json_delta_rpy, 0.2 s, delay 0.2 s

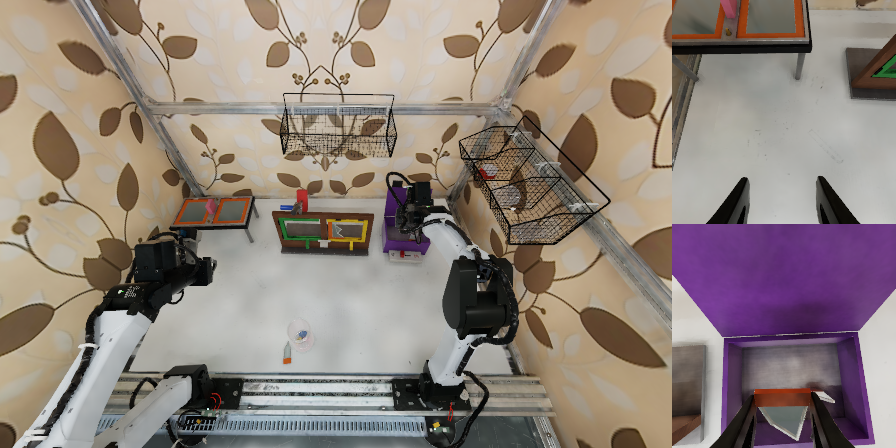R 501 -302 140, 62 -7 -78, -9 -100 1, 37. L 288 318 199, 71 0 -71, 0 -100 0, 45. Camera -55 -54 801, 63 0 -78, 0 -100 0

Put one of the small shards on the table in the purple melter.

{"right": {"position": {"x": 1.1, "y": 0.1, "z": -2.6}, "rotation": {"roll": 0.0, "pitch": 0.1, "yaw": 0.0}, "grip": 0.33}, "left": {"grip": 0.47}}
